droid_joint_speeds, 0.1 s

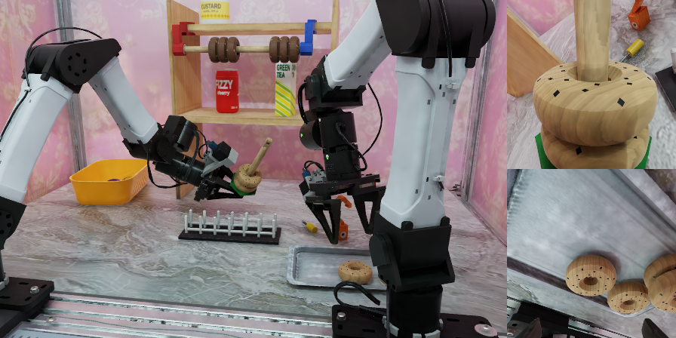R joints 25 87 55 -72 4 -14, 173 -239 80, -19 -17 -97, 63 -77 1, 74. L joints -22 124 69 18 50 65, 412 -5 65, 18 -90 -40, -86 6 -51, 20. Camera -508 -185 358, 96 15 -25, 16 -99 0

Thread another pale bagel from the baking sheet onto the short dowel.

[-0.03, 0.03, -0.01, -0.01, -0.01, 0.05, 0.23, 0.00, 0.00, 0.00, 0.00, 0.00, 0.00, 0.92]
